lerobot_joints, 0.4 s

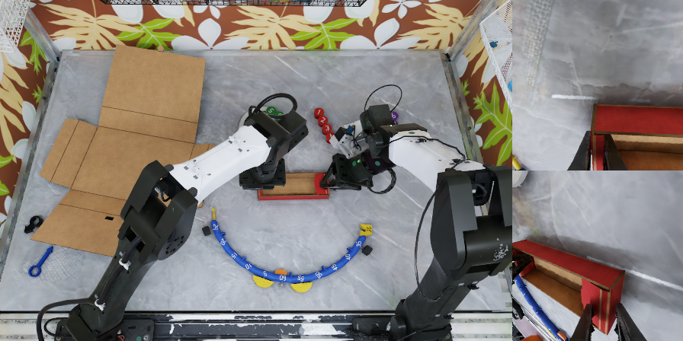R joints 6 109 67 -45 -31 4, 330 -179 32, -2 53 -85, 5 -85 -53, 23. L joints -45 139 118 -71 -3 -46, 331 -15 20, 0 6 -100, 2 -100 -6, 8. Camera -4 -2 854, 41 -1 -91, -1 -100 0
{"right_j1.pos": 6.4, "right_j2.pos": 108.8, "right_j3.pos": 67.3, "right_j4.pos": -44.6, "right_j5.pos": -31.5, "right_j6.pos": 4.3, "right_grip.pos": 25, "left_j1.pos": -44.5, "left_j2.pos": 139.2, "left_j3.pos": 118.0, "left_j4.pos": -71.1, "left_j5.pos": -2.7, "left_j6.pos": -46.0, "left_grip.pos": 9}

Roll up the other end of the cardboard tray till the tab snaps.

{"right_j1.pos": 14.4, "right_j2.pos": 108.6, "right_j3.pos": 71.0, "right_j4.pos": -47.8, "right_j5.pos": -14.6, "right_j6.pos": 13.4, "right_grip.pos": 25, "left_j1.pos": -44.5, "left_j2.pos": 139.4, "left_j3.pos": 118.1, "left_j4.pos": -70.5, "left_j5.pos": -1.8, "left_j6.pos": -45.5, "left_grip.pos": 0}
